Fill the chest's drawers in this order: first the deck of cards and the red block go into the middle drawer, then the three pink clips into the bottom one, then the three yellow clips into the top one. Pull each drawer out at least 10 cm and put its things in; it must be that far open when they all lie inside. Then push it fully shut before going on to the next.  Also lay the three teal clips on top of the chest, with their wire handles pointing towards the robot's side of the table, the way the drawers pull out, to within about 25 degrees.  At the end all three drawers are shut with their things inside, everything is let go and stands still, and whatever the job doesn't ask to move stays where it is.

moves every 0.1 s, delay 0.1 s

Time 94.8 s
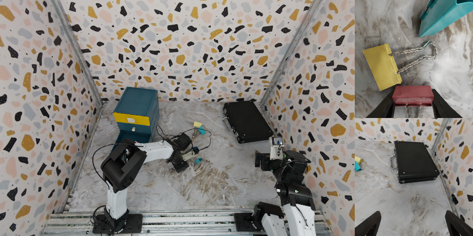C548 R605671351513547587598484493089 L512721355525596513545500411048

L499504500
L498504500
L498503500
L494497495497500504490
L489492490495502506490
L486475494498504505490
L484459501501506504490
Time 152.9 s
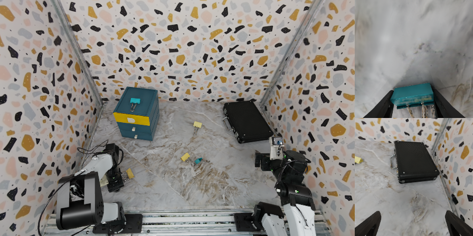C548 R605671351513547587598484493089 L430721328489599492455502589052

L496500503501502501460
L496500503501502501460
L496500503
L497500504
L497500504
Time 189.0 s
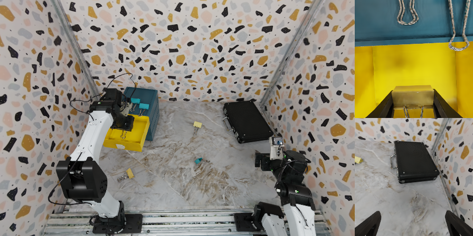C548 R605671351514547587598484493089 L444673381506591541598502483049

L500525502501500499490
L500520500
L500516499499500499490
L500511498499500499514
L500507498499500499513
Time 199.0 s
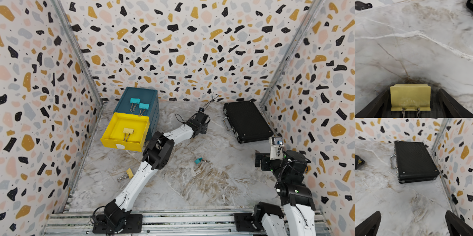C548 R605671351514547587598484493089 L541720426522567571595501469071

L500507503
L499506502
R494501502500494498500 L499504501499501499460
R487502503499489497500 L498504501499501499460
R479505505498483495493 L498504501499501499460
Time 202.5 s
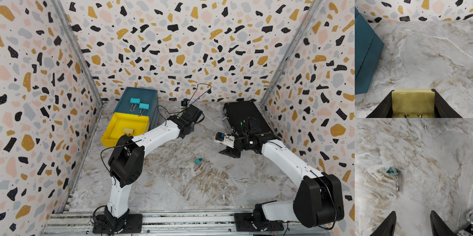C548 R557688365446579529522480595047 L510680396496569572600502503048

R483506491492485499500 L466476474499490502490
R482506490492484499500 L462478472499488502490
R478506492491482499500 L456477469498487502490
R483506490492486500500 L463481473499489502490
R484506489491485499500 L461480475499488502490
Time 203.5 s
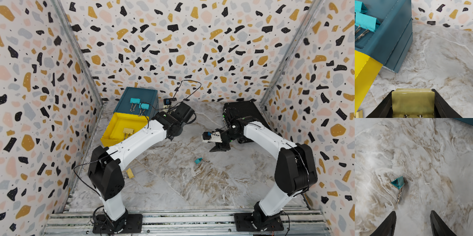C548 R546693368447584505489488599047 L492665383480569570597502526048

R479505492490483499500 L448477475499484502490
R479507491489483499500 L444472476501482501490
R482507490489485498500 L442470477502481501490
R485506489490487499500 L447472479502482501490
R487505488490489499500 L445478484502482501490
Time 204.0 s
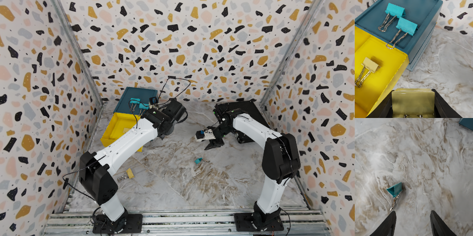C548 R538694372450586493472491596047 L477657378468568566590501543048

R489505488490490499500 L442483489502480501490
R491504488491491499500 L446487491502482501490
R493504487491493499500 L448492494501482501490
R495504486491495500500 L449495496501482501490
R495504487492496500500 L450497498500482502490
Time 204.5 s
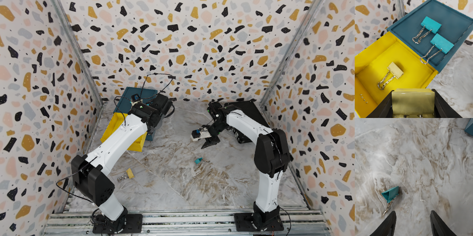C548 R534694373451586488464493593047 L460655380456568559579498561048

R497504487492496500500 L453499500500484502490
R497504487492497500500 L461501501500486502490
R498503487492498500500 L467504502500488502490
R498503486492498500500 L477503501500491502490
R498503487492498500500 L481504500500494502490
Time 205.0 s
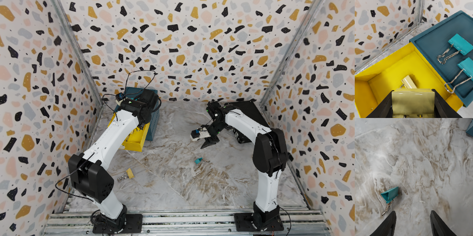C548 R534695373452587487463493593047 L447656382447568551568498573048

R498503487492498500500 L483505498499495502490
R499503487492498500500 L483507497499495502490
R499504487492498500500 L484509496497496503490
R499504487492498500500 L486511495496497503490
R499504487492498500500 L487511494496497503490
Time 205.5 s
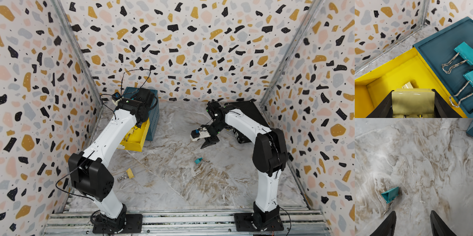C548 R534695373452587487463493592047 L443657384446567551565495576048

R499503487492498500500 L488513492495497503490
R498503487493498500500 L488513492495498504490
R498503487493498500500 L490510492496498503490
R498503487493499500500 L490508492496498503490
R499503487492499500500 L491505492496499503490
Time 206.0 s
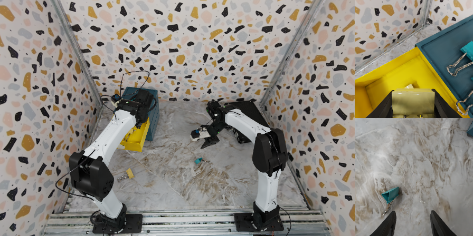C548 R534695373452587487462493592047 L442660384445567549564496577048

R499503487492499500500 L491505491496499503490
R500503487492499500500 L491505491496499503490
R499503487492499500500 L492505491496499503490
R499503487492499500500 L492504491496498503490
R499503487492499500500 L491504491496498503490
R499503487492499500500 L491504491496498503490
R499503487492499500500 L491504491496498503490
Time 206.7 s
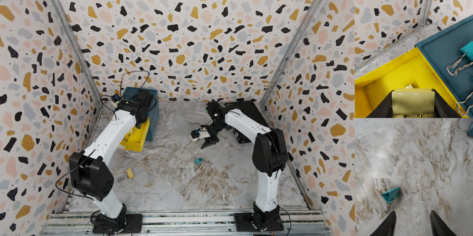C548 R534695373452587486462494592047 L442660385445567549564496577048

R499503489493499500500 L492504491496499503490
R498501491495499501500 L492504491496498503490
R499500495 L492504491496499503490
R499499497 L492504491496499503490
R499499497 L493504491496499503490
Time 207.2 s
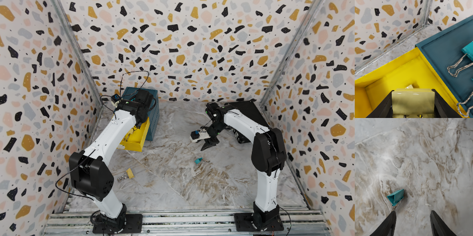C548 R533696371452586481462499592047 L442660385444567549564497577048

R499499498 L493504491497499503490
R499499498 L493503491497499503490
R500500498 L493503492497499503490
R499500498 L494501492498499502490
L494501492498499502490
R500500498 L494500492498499502490
R500499498 L494500492498499502490
R499500498 L493500492498499502490
R499500498 L494500493498499502490
L494501492498499502490
R498506504501502502460 L492506500500500502490
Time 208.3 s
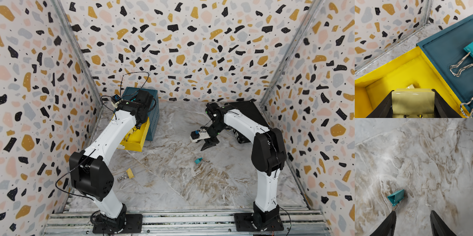C548 R533696371452586481462499592047 L442661384444567548564498577048

R496513509504506503460 L491511507502501501490
R498524503502507502480 L487521510
R501530496501507501500 L485526511
R500523493502505502500 L483530507500500501490
R499516492503504502500 L482532505499500500490
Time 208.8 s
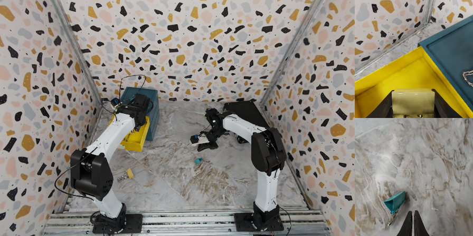C548 R534708368452585480466503594002 L436670387442566547563500578048

R498505491505503503500 L484531503498501500490
R497498490506502503500 L486530501497501500490
R498495488505502503500 L491524500497501499490
R498495488505502503500 L494520499497501499490
R499498486504502502500 L497517497496501499514
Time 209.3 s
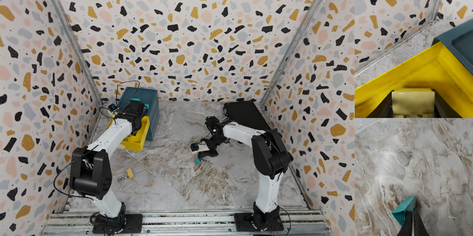C548 R534712362451585482467501595002 L431678388440566546562501579048

R499499485503502502500 L499516495495502499514
R499499485503501502500 L501514495495502499513
R500499485503501502500 L501511495496501499500
R502498483501501501500 L502503487494500499500
R504498482499501500500 L503498478492498499500
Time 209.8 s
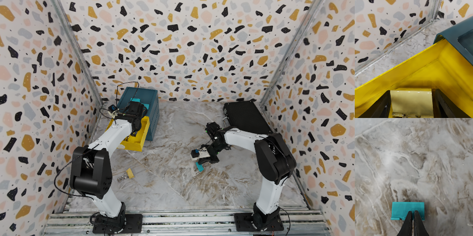C548 R535714354452585481467502594002 L430681388440566545562503579061

R503490489 L509484476493499499500
R502484495 L514469479495500499500
R501479498501500500500 L517461482498502499500
R501476502502500501540 L517458482500505499500
R501475506504500502540 L516459481500507499500
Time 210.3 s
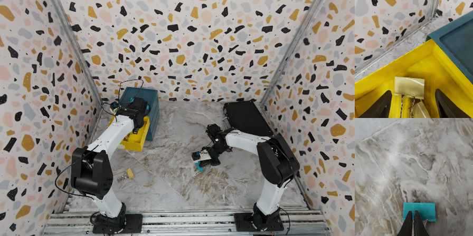C548 R535712352452586480467504594020 L436672386442568544564504577061

R503476506505500502540 L516458482501509499500
R506482505504501501533 L510465471500513499508
R508488504503501501523 L503475458497518500508
R510492504502501501507 L499486454495518500500
R508493503 L499492453494520500506
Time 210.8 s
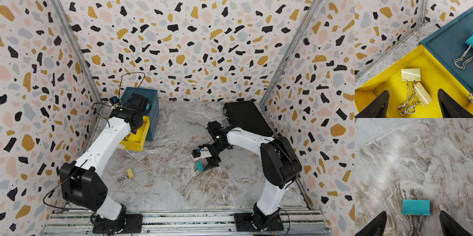C548 R536709353452585481467502594073 L439658376450566555574501567068

R506493502 L501496455494522500506
R503493501 L502500457493521500500
R503493501 L503496457495523499500
R503493501 L504495456496525498500
R503493502 L504500462496522499500
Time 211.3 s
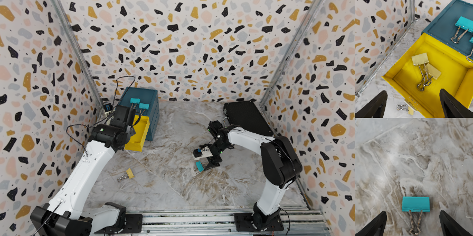C548 R537709353452586481467502594073 L439653361464567565588501547074

R503493501 L505502462497524499500
R503493501 L506504463497527500500
R503494501 L506511462497531500500
R503494501 L509514464498534501500
R502495501 L515522468497536500500
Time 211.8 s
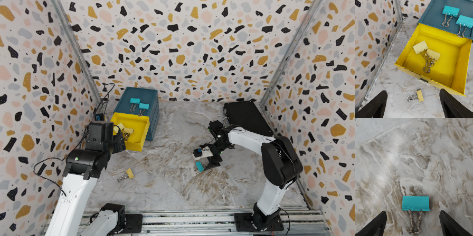C548 R537708353452586481467502594073 L435652346481566573597501525074

R502494501 L521527471496538499500
R502494501 L525528473496539497500
R502494501 L529526473498541495500
R502494501 L528520477502541496500
R502494501 L527516480506541497500
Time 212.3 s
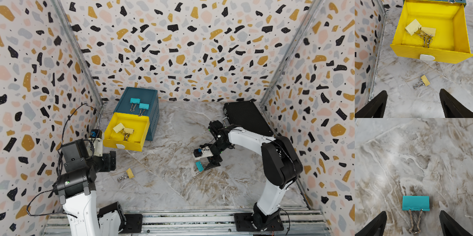C548 R537708353452585481467502594073 L433661335501571571600502497074

R502495501 L523518488508541501500
R501498500 L519521494509541504500
L518529502509540504500
R500502499 L516533507510537503500
R500502499 L516522506509527502500
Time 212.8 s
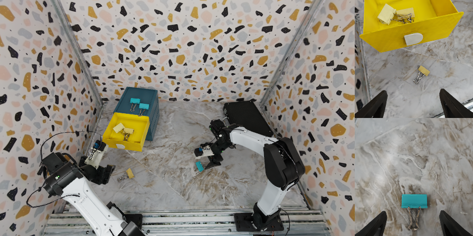C548 R537706354451585483467500594073 L433674333526572564590505458074

R500502499 L514521509510523501500
R500502499 L513523512510522501500
L514526511508520498500
R500502499 L514530512506520496500
R500502499 L514531513506520496500
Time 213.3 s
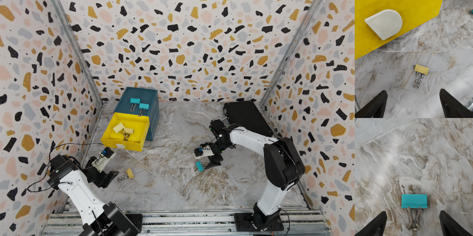C548 R537706354451585483467500594073 L434687336540572556577507436074

R500502498 L515527512506518496500
R501502498 L514525511505515495500
R501501499 L513521510505511495500
L513519509504509493500
L513511506504506494500
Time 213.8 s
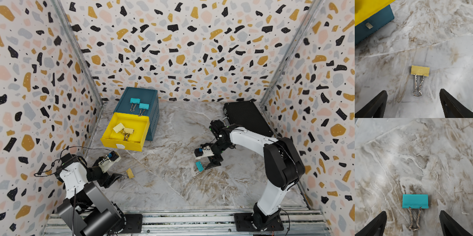C548 R538707353451585483467500594073 L435700340551572547564505423074

L514507504504505493500
L516505502503503493500
L518506500502503492500
L519505499502502492500
L517503499501501491500
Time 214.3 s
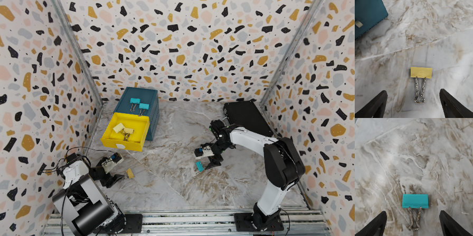C548 R538707354451585483467500594073 L436705341553572545560506420074

L517502498501501491500
L518502497500501490500
L519501496500501490500
L518499496500500490500
L516496497500499491500
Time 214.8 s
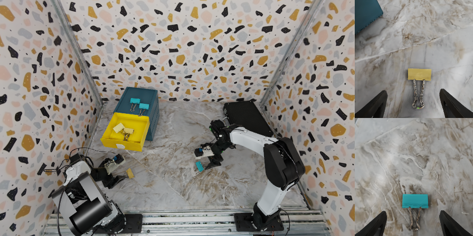C548 R538707354451585483467500594073 L438708341554572543558505419074

L515495497500499491500
L515494497500499491500
L515494496500499491500
L515494496500499491500
L515494496501500491500
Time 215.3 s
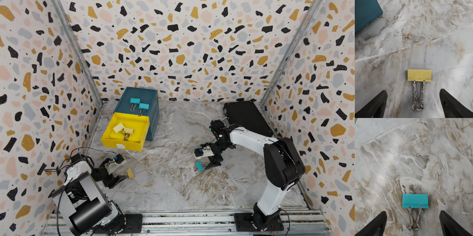C548 R538707354451585483467500594073 L438708342554572543559505419074

L515494496501500491500
L515494496501500491500
L515494495501500491500
L515494495501500491500
L515494495501500491500
L514493496501500491500
L514493496501500491500
L513493496501500492500
L512494496500500492500
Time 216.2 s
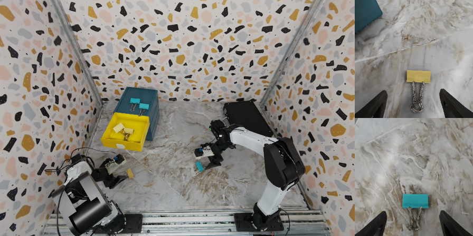C548 R538707354451585483467500594073 L439708341555571544559504419074

L512494496500500493500
L512494496500500493500
L512494496500500493500
L512494496500500493500
L512494496500500493500
L512494496500500493500
L512494496500500493500
L512494496500500493500
L510495496500500494500
L507496498500500495500
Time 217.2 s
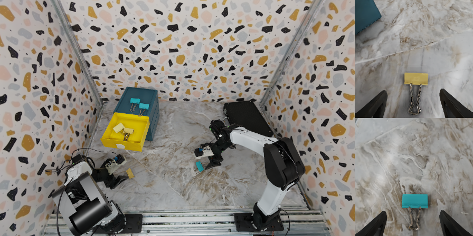C548 R538706354451585483467500594073 L441708341558569544558502419074

L504497499500499497500
L502498499
hold
hold
hold
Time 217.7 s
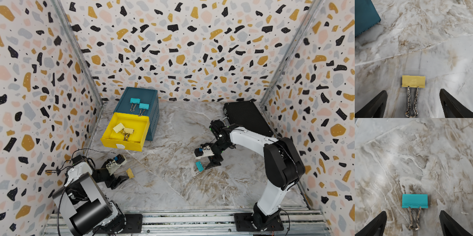C548 R538706354451585483467500594073 L442707341559568544559501419074

hold
R497507505502502501500 L499506505502501501500
R494513510504503502500 L498513511504503502500
R493524507503503501500 L501520513503504502500
R494534501 L503525513502505501500
R494536496498502499500 L505523511502504501500
R494533495498502498500 L505520509502502501500
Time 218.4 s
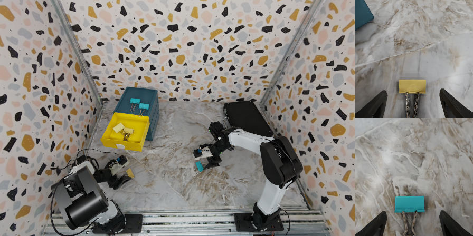C548 R537714355450585485469499595073 L444714342562567540555499416074

R492526495 L504514508502500500500
R494523494 L503511508
R496519494499501498500 L502509508502499499500
R498518494 L503509506
R499514495 L503508505501500499500
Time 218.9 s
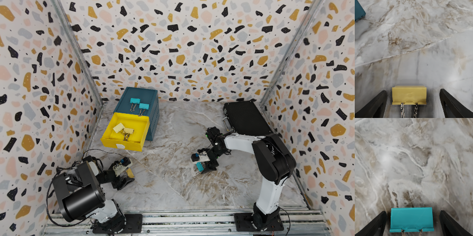C548 R535721354450585484470500595073 L447718343564566540554498416074

R500511494 L503507504
R501511494499500497460 L501505504
R501511494499500497460 L500504503
R502511494499500497460 L499503504
R502511494499500497460 L499503504
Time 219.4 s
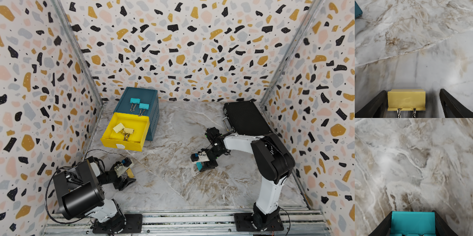C548 R534721354449585484470500596049 L448719343564566540554498416074

R502511494499500497460 L499502503
R502511494499500497460 L499502503
R502511494499500497490 L499502503500501500460
R502511494499500497490 L499502503500501500460
R502511494499500497490 L499502503500501500460
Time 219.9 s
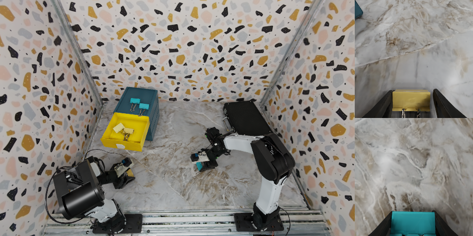C548 R534721354448584484471500596049 L448719343565565540554498416048

R503511494499499496490 L498502503501501501460
R504510494500499495490 L498502503501501501460
R505510495500499495490 L497502503501501501460
R505511495500499495490 L497502503
R505510495500499495490 L497502503
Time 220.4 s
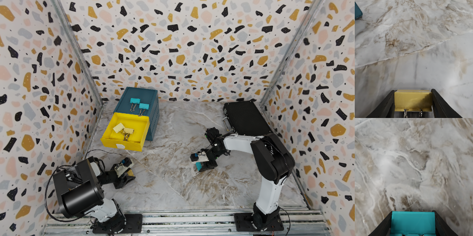C548 R533721354448584484471500596049 L449719343566564540554497416048

R505511495500499495490 L496503503
R505510495500499495490 L496503503
R507503491498499494490 L496503503
R509495488496500494490 L496503503500500503490
R505482496498503495490 L497496498499502503490
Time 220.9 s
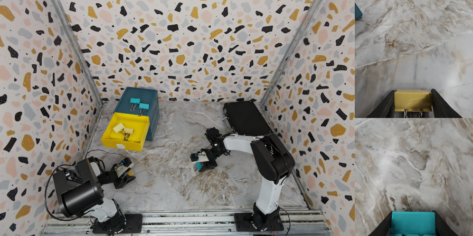C548 R533721354448584484471500596049 L449719343566563540554496416048

R501470505501506498490 L499490493497503503490
R498465510503507500490 L500487491496503503490
R491463518506510503490 L497476487498503505490
R485465522508512505490 L495468482499503506490
R483470522508513506490 L495465481500504506490
